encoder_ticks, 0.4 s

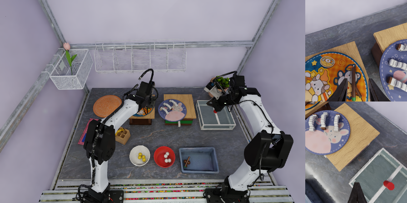R joints -6 98 93 -57 -29 -43, 418 -265 225, 45 44 -78, 70 -72 0, 0. L joints -27 113 97 -29 -4 -4, 491 63 179, 65 -25 -72, -36 -93 0, 33. Camera -113 52 887, 64 0 -77, -2 -100 -1
1980,3165,3107,1400,1717,1560,0,1736,3339,3148,1719,1999,2000,33

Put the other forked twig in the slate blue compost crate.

1980,3165,3107,1400,1717,1560,0,1743,3359,3095,1789,1999,1994,34
